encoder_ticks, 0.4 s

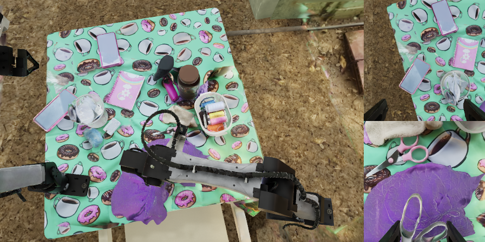R joints 83 130 113 -75 20 100, 113 22 67, 34 -8 -94, -29 -96 -2, 55. L joints 13 78 97 -84 6 10, 278 442 289, 44 -1 -90, 0 -100 2, 93. Camera -17 -24 810, 33 4 -94, 10 -99 -1
2990,3529,3338,1190,2281,3189,55,2191,2935,3153,1096,2120,2167,93

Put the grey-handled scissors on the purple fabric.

2999,3564,3312,1218,2288,3209,49,2191,2935,3153,1096,2120,2167,93
